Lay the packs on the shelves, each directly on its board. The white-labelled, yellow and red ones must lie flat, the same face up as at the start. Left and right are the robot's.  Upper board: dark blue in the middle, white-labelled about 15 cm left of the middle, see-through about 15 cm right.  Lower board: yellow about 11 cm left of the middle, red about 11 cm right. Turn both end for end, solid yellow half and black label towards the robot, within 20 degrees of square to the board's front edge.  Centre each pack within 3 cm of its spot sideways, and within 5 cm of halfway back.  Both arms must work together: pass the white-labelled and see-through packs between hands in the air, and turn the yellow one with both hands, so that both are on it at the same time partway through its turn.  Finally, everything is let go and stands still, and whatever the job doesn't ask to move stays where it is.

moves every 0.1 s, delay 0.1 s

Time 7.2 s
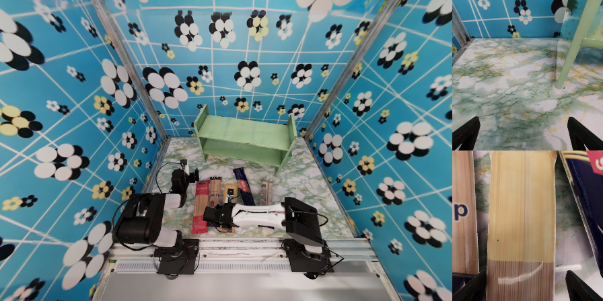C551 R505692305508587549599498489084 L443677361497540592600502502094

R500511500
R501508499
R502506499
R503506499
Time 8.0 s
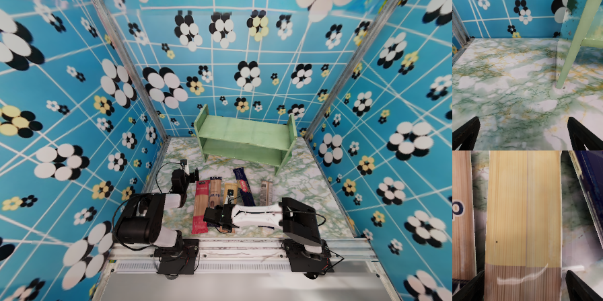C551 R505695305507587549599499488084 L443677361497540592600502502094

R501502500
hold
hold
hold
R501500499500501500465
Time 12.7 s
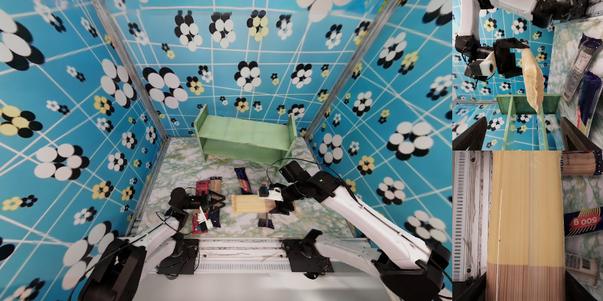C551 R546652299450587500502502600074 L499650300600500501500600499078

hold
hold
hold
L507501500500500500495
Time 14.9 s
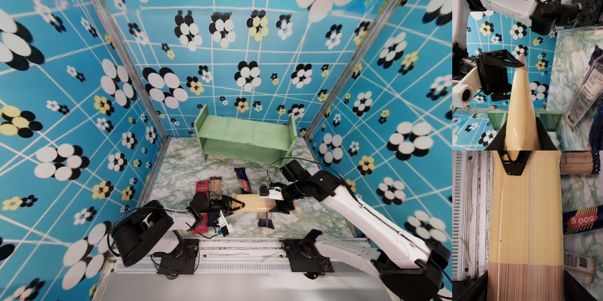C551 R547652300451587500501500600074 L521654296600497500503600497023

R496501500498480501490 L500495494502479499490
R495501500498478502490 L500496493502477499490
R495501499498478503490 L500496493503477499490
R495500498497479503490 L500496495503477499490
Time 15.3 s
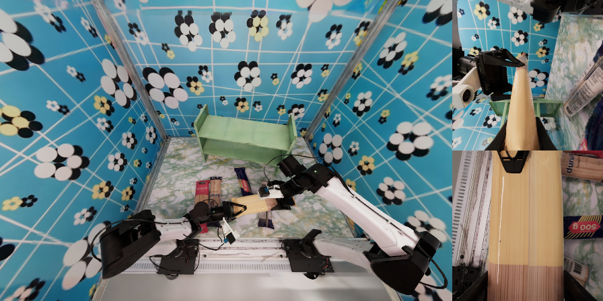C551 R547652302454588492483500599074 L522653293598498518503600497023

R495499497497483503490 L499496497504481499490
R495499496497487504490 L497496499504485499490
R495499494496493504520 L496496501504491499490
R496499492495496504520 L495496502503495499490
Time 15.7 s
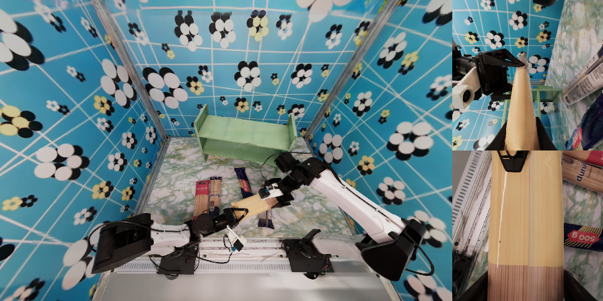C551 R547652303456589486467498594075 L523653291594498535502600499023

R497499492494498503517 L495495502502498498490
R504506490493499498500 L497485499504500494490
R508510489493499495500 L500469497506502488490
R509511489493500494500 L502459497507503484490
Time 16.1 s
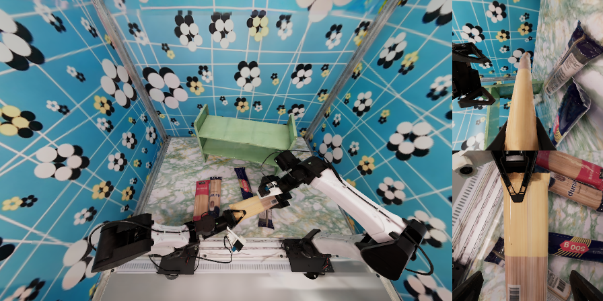C551 R543649304449585486465495594092 L521663292591513539488599496022

R509505491493500497500 L502458498506502483490
R507498493493500501500 L502459497506502483490
R504480495492501511500 L502460497506502484490
R501464496490502520500 L501465498505501486490
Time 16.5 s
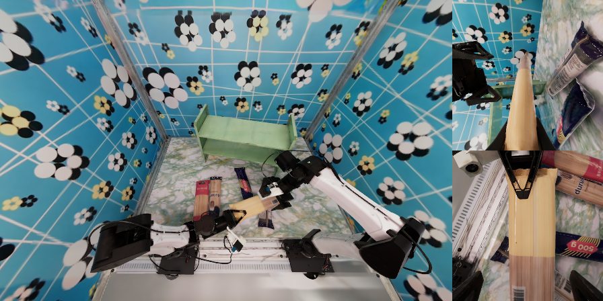C551 R545650302449584481465500594092 L522661291592509539491600498022

R500459499493512522500 L499472502504498488490
R499462498495520519500 L496479505503494491490
R499474496498528512500 L490487515502485494490
R500481498499533507500 L484492524501476497490
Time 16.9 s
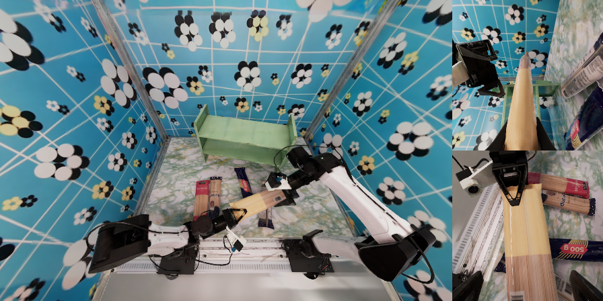C551 R546640303433572485478500598092 L522654291592500539500600501022

R501490505499537502500 L478491546500470498490
R501496512499540499500 L474489565500467499490
R503503517498542496500 L474486578499469499490
R506505520499545495500 L477485582499472500490
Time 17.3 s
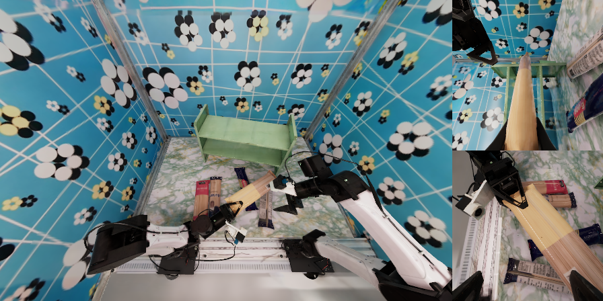C551 R546636299429570506508501600092 L517652303580497560501600503022

R508506524500547495500 L481487577498477501490
R509508526500549495500 L485492572496480502490
R511511528500550495500 L487496567495480504490
R512513529500551496500 L486498566494479503490
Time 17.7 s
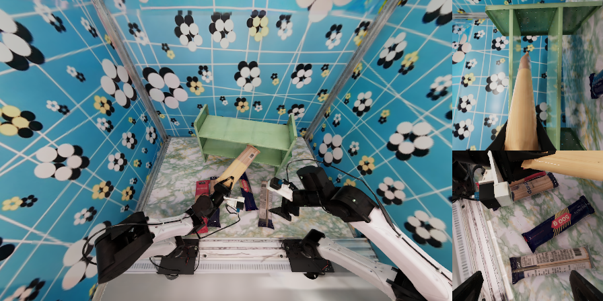C551 R547640299440576525542502591092 L508644329558494581503600505022

R513516529501552497500 L482502568494478503490
R514518528502552498500 L477506572494477502490
R514521527502551499500 L474514573494478501490
R514523527502551500500 L474519571495481500490
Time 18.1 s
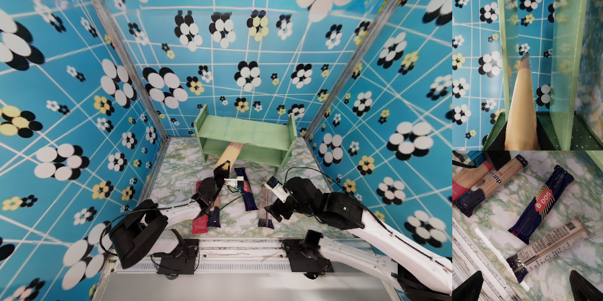C551 R549648301460582540573502568092 L503642350541497591500600503022

R513527526502550500500 L478526563496486500490
R513530524503550501500 L482528555498489499490
R513534522504549502500 L489529538500493497490
R514536521505548503500 L496527524502496496490
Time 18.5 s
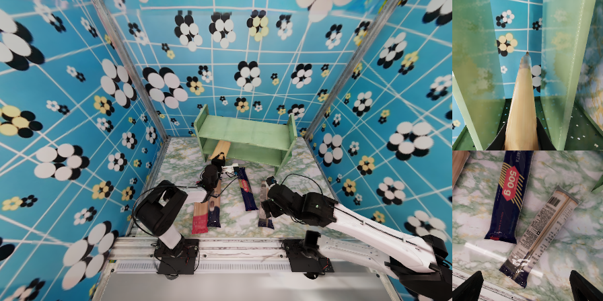C551 R553661304487588545595498532092 L495653370524505597496600496022

R512532520506543504500 L500521512504499495490
R509529519507538504500 L502515507505499495490
R506518518509530504500 L502510504504500495490
R504511517509523504500 L501509503502499496490
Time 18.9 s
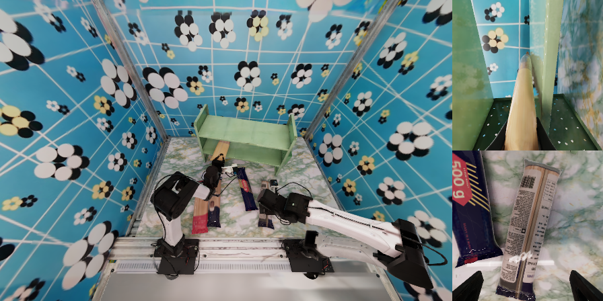C551 R556674306506590543600496496092 L494661374523503597497600497022

R503502516510515503500 L500507502501499497490
R504497514510510502500 L500506502
R504495513509507500500 L500505502
R505495512508505499500 L500505502
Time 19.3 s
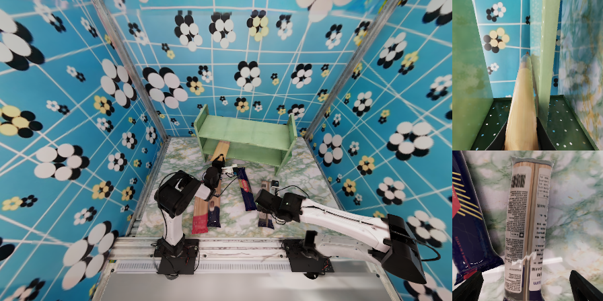C551 R556677307508590543599499483092 L494662374523501597498600499022

R505495512508505499500 L500505502
R505495512508504499500 L500505502
R504496510507503499500 L500505502
R504497507506502499500 L499504502
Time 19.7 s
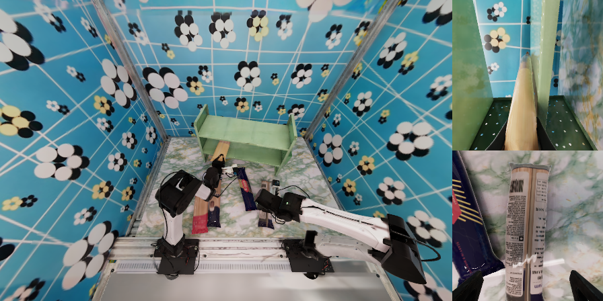C551 R556676308509589545598500481092 L494662374523500597499600500022

R503497505504502499500 L499503501
R501498503 L499503501
R500498501 L499503500
L500503500
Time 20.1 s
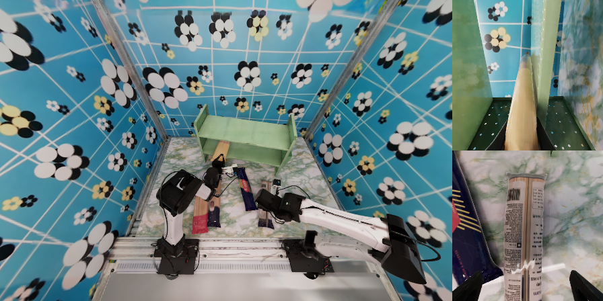C551 R557676310511587549598499478092 L494662374523500597500600500022

L500503500
L499503500
L499503501
L499502500
R499506504500500500494 L500502500499500501540
R498513509500501500494 L500502500499500501540
R497528512500502500494 L500504500498500501540
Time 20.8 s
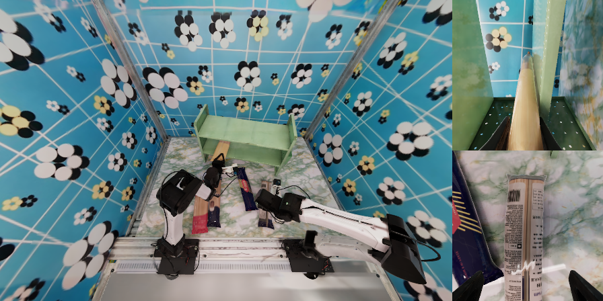C551 R557676311511586549597500478089 L494660375522497597502600502044

R498541511 L499516498494501504518
R497544507 L493519490491504505513
R494539506 L488521482489507506505
R492530506501498503500 L474523464485514508500
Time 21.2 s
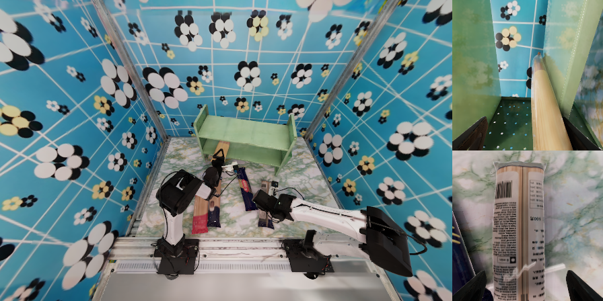C551 R559688312515587548597497475085 L494657374523493597504600506077

R492525505501499503500 L466525450481521509500
R494518504 L471524452482522508500
R495514502 L484524461483520507500
R496509501 L502534475484516507500
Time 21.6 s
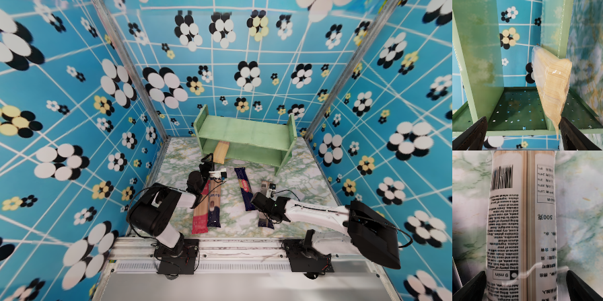C551 R557695313514586549597499475085 L480653363533499594501600501077

R498506500 L508540482484512506500
R499505499 L507543487484508506500
R501505498 L503541490485505506500
R501505498 L500538492486503506500
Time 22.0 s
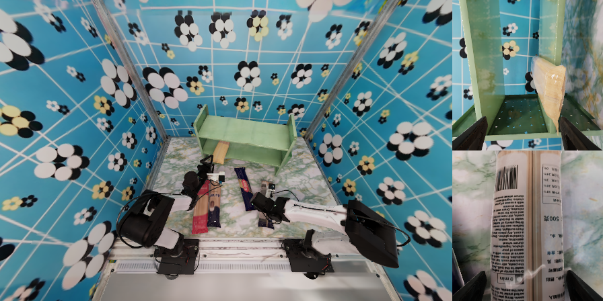C551 R556695314512586550597501475085 L482653360543502590500600499077

R501505497 L499537492487502505500
R501505497 L499532493488502505500
R501504498 L499525496491501503500
R500503498 L499517498494501502500
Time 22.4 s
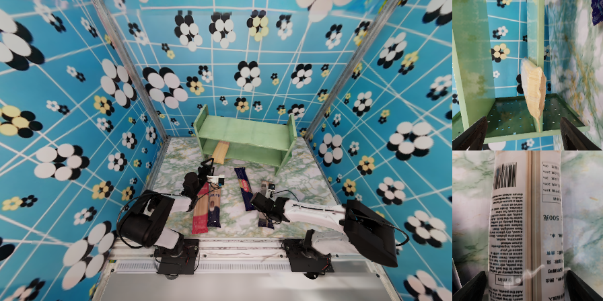C551 R557696314513586549597500475085 L482659358545509589496600491077

L499510499496500501500
L500507500
L500503500
hold
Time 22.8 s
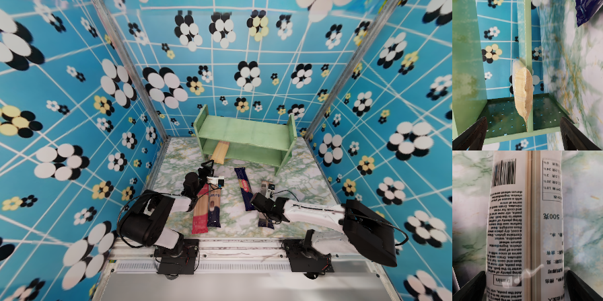C551 R557696314513586549597499475085 L482662357545514588495599486077

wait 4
L500498500
hold
L500498501
hold
L500498500
hold
hold
hold
R500500500501500500460
R500500500501500500460
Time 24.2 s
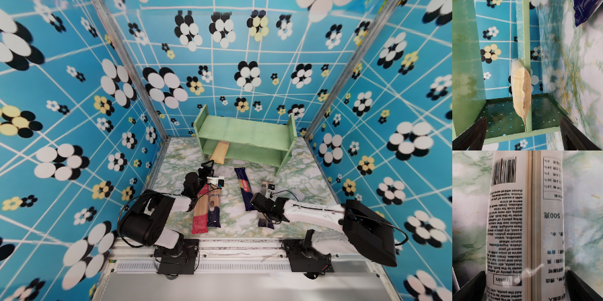C551 R557697314513587548597499476076 L482663357545515588495599486077

R501500501500500500475
R501500501500500499479
R501500500500500499480
R500500500500500500480
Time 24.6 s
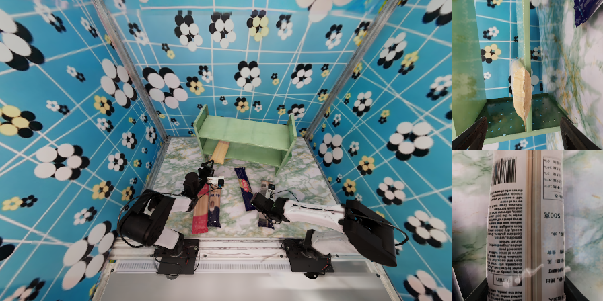C551 R557697314513587548597500475063 L482663357545514588495599486077

R501491500 L501498498501501500500
R501482501 L502498496501502500500
R500458500500498499490 L504496491501505500500
R498434501 L506493486501508500500
R492416507503488502490 L510488477502513499500
R489409512506479503490 L512487471503516500500
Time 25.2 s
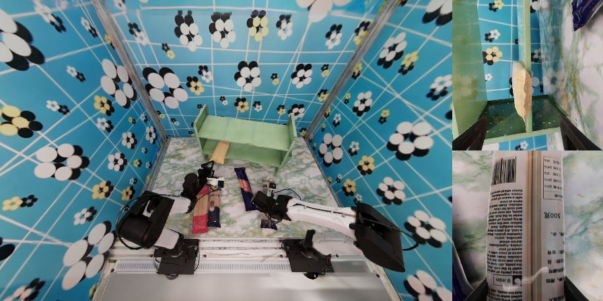C551 R557689312513589544598497478063 L482661355548513587495599488077

R491423510505470501490 L513489466502520500500
R493438507504465499490 L515492463501522501500
R491451505503462498490 L517492460500524501500
R487453506504459501490 L519493458500524501500
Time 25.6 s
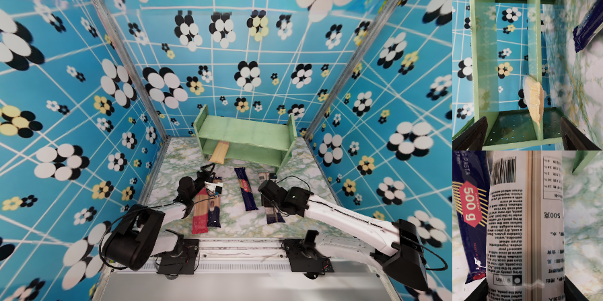C551 R555670314500589546600499504063 L485655346562507578496600493077

R482453507506458504490 L518494457500525501500
R479451509507457507490 L518497457499525501500
R477454508508457508490 L517498457498525501500
R477456507508456509490 L517497456498525501500
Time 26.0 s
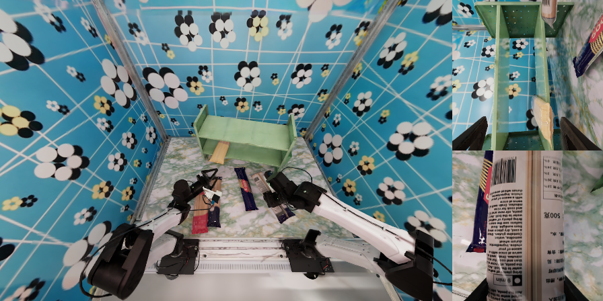C551 R554665313486592537592498540063 L490650334577503563497600498077

R476459505509456510490 L516497457498524501500
R475459504509455511490 L514498458498523501500
R474459505509455511490 L513500460497522501500
R472460505508454512490 L513501462496521501500
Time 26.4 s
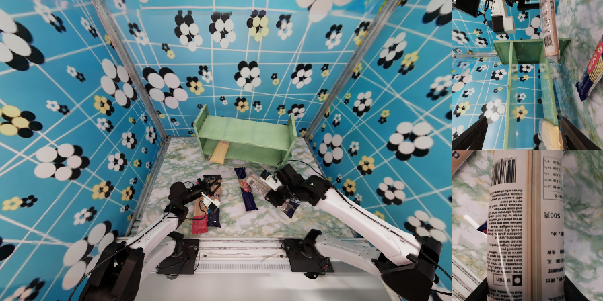C551 R553661313472592527571501571063 L494645323589500546499600502077

R471461505508454512490 L512502466496519500500
R471462502508454512490 L510502469496517500500
R472462500507454513490 L509502472495515500500
R473462498506455513490 L508500475496513500500
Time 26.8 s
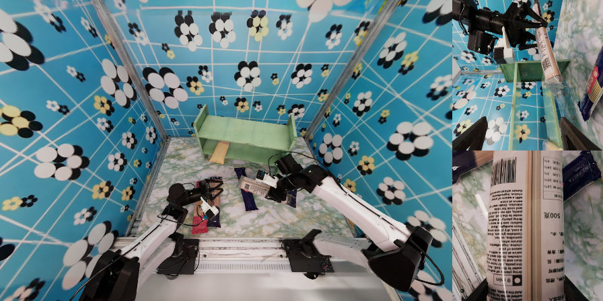C551 R550657315463592512538503592063 L497643315595499531500600503077

R475463497505458513490 L506501479496511501500
R476465495504461513490 L505503482496510501500
R479469493503469513490 L504504487495507501500
R482471492502476513490 L503504489495506501500
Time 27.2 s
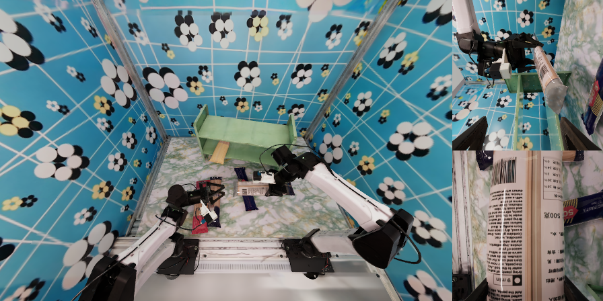C551 R546653316459591498502503600063 L498642309598498522501600504077

R485474492502485513490 L502504492496504501500
R486475493501491512490 L501504494496503501500
R486475494501495512490 L501505496496503501500
R486475495501496512490 L501505496496502501500
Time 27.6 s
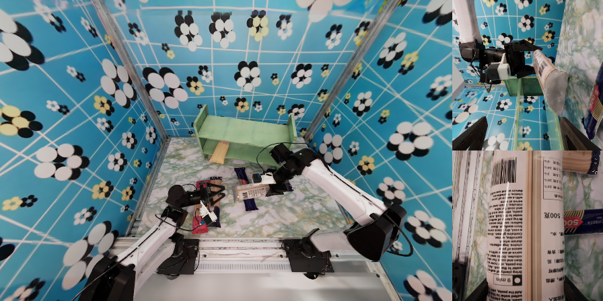C551 R545653315460591492488503599063 L499641308598498519502600503077

R486475496501497512490 L501505496496502502500
R486478496501498512490 L501505497497502502500
R489484495499499510490 L501504497497502501500
R493489495499499507490 L501503499
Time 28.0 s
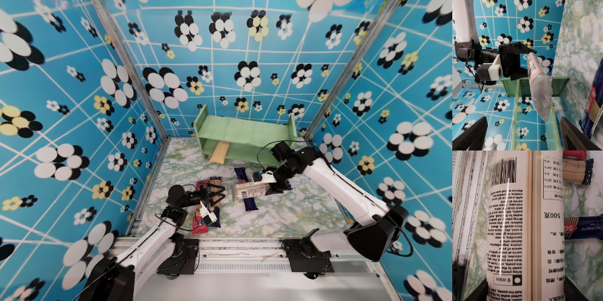C551 R543649315455589492485501599063 L499642307598499518501600501077

R495491496500500505490
R497493498500500503490
R498496499
hold
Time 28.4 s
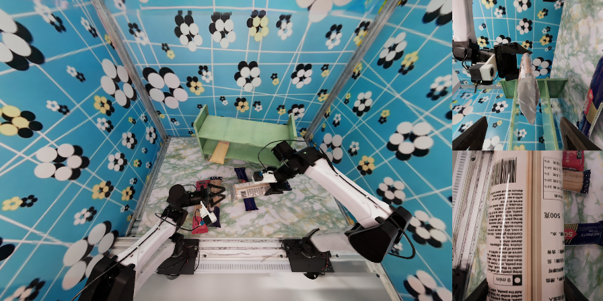C551 R542647314451587491484501599063 L499643307599499517501600499077

hold
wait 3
L507498501
L514499502
L530498506501499500490
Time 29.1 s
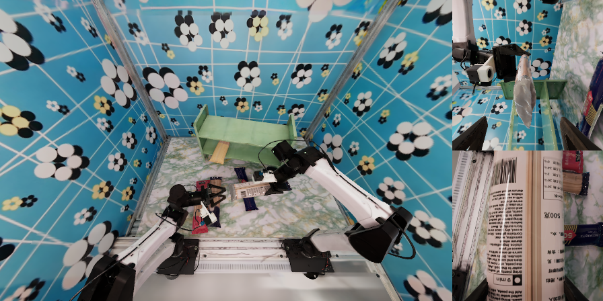C551 R541646314450586491484501599063 L500643306599500515501600499077

L542496513502496499490
L545492518504494499490
L540489522505492498495
L526486521507491496500
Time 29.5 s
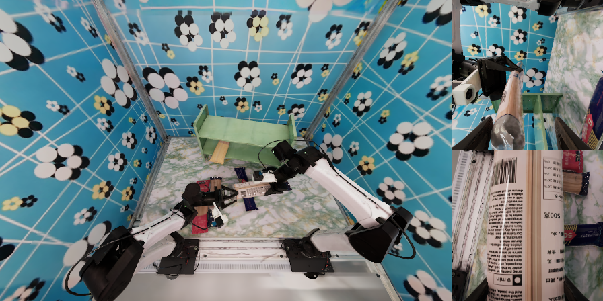C551 R541646314450586491485501599063 L514647305600503509497600494065

L518486518507492496500
L508488513506493497460
L504488510505495497460
L501492509503496498460
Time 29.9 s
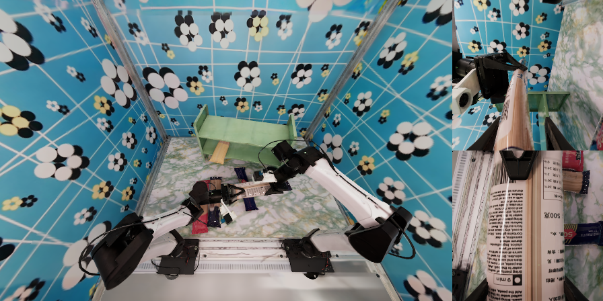C551 R542646314451587491485501599063 L520644308599501514500600497037

L500498507502497500472
L500497507502497500474
L500497507502497500474
L500497506502497500474
R499499500500500501531 L500497506502497500490
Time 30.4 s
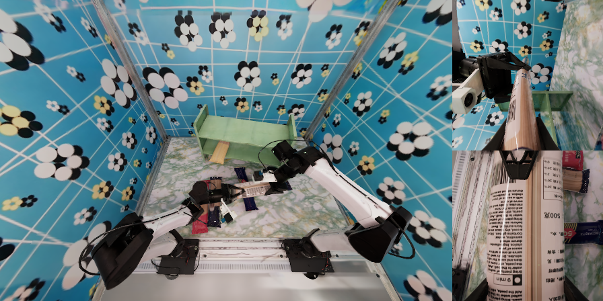C551 R542647315451587492485501599063 L520644309599500514500600498026

R499500499500500501531 L500497505501497500490
R499500499500500501524 L500497505
R504504499 L500485500505500495490
R507506498500500495500 L501472497510502491490
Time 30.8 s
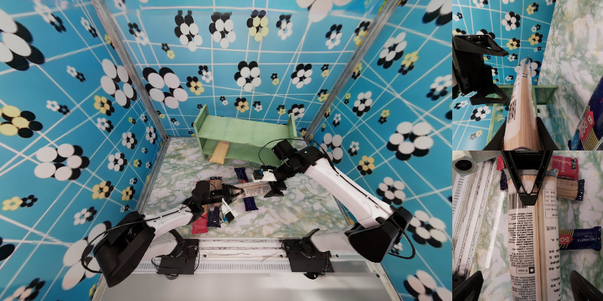C551 R540645315446584492484500599092 L520651311598510519492599490026

R508506498500500495500 L501469495511503490490
R508502499500501497500 L501470495511503490490
R509498498499500499500 L501472496510503491490
R510486499498500504500 L501475496509503492490
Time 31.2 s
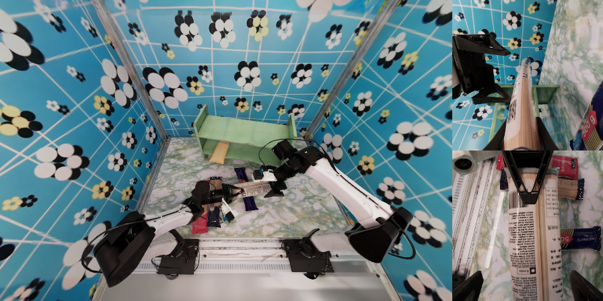C551 R540645315447584492485500599092 L520649312598508519494599492025

R511474499497500509500 L500480497507502494490
R511460496498504515500 L499485501505498496490
R511454490498507518500 L497491506503494497490
R510459481498513515496 L492494516501484499490
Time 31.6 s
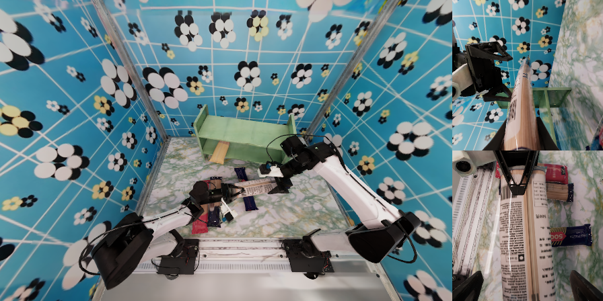C551 R544637316440580495490499599092 L520644310599501517500600499025

R508464478498518512500 L487497524499476500490
R506475478497522508495 L475483530498472501490
R505487482496525506500 L464474534495472502490
R503500491496526504500 L460466533493476503490
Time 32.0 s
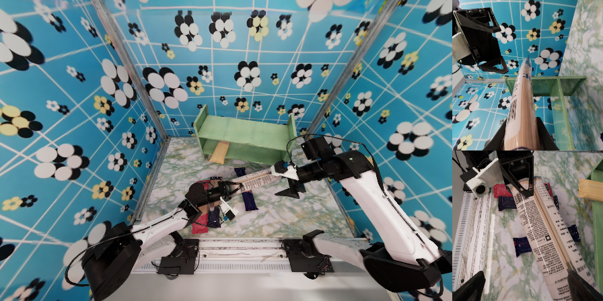C551 R548624309430571509507495600088 L516636313595494531504600505025

R502508499497528502500 L460459535493479503490
R500517508499529501500 L464459539492481503490
R498522514500531500500 L467465542490481504490
R496528521502532500500 L472475551488478504490
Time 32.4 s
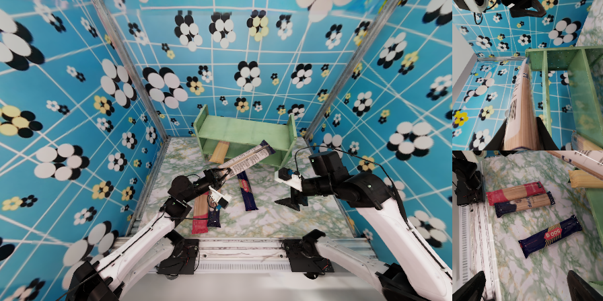C551 R548627302432570522529498596087 L504616322587490549507599510025

R494532527504534501500 L476481558487475504490
R492535532505536501500 L478490570487471503490
R490534534506537502500 L476496579488466502490
R487531537507538504500 L472503584489462502490
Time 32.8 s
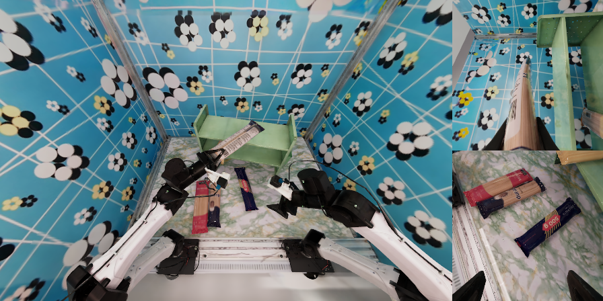C551 R546640302441573535550498587087 L498603337576492565505600507025

R486531538508538505500 L468505585491460501490
R484531538508539507500 L466508582494459501490
R482530538509538508500 L464509580497459500490
R480531537509538509500 L467519565499465500490
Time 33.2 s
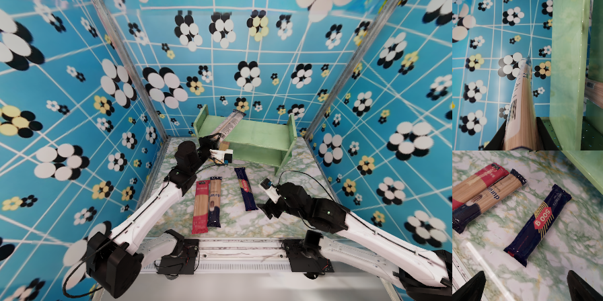C551 R541654307454573551572496570087 L493605361551501586501600499025

R480531536509538510500 L470525552502471499490
R481527534510536510500 L477526531504480499490
R482522532511533511500 L483526518506486498490
R485516528511529510500 L488524508506491498490
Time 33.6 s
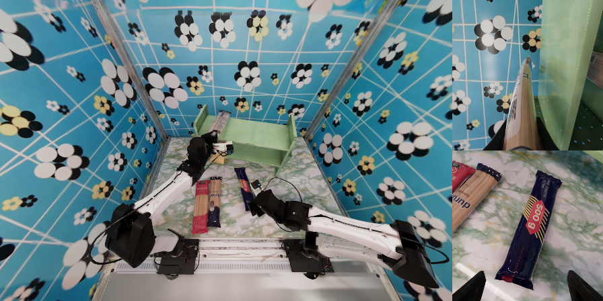C551 R535669313472572563589495546087 L487616375529505596499600495025

R488513524510525509500 L491523506505494499490
R493507519509519508500 L493516506504495499490
R495501516508515507500 L494510505504495499490
R496495513508511506500 L493505505503495499490
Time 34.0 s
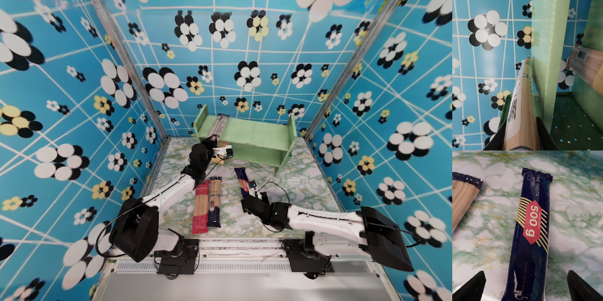C551 R532677317482569570596498528087 L487623375527503596500600497025

R497494511507508504500 L493505504502495500490
R498493509507506502500 L494506504501496500490
R499493509506505501500 L494508504501496500490
R499494509506504501500 L494509504500496501490
